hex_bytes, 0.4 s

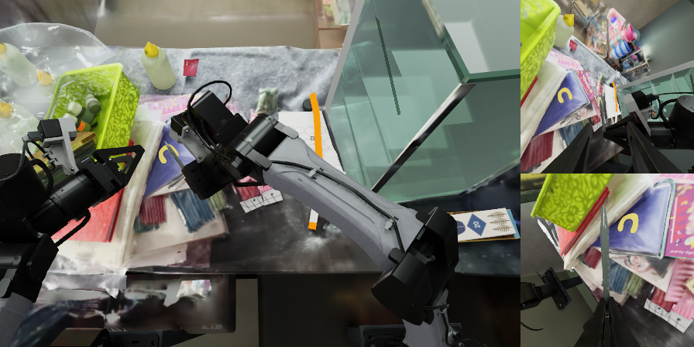R -126 600 232, -55 84 5, 64 38 67, 6. L -225 517 248, 52 38 77, 62 -78 -4, 49. Camera 762, 0 92 39, 100 1 0

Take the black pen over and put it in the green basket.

8357E481180082382AFFF7FC7FBA278007F57FF7B5
